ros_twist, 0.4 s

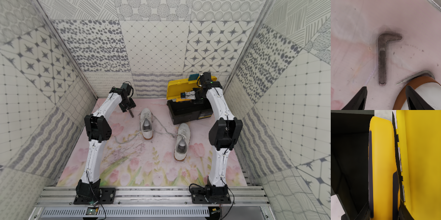R 536 -250 210, 47 27 -84, 87 3 50, 34. L 553 215 82, 29 3 -96, 50 -86 12, 59. Camera -43 -61 800, 63 -1 -78, 0 -100 1

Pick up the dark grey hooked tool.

right_twist: {linear: {x: 0.037, y: 0.003, z: -0.020}, angular: {x: -0.14, y: -0.13, z: 0.10}}
right_gripper: {position: 0.000}
left_twist: {linear: {x: 0.000, y: -0.001, z: -0.001}, angular: {x: 0.00, y: -0.01, z: 0.00}}
left_gripper: {position: 0.059}
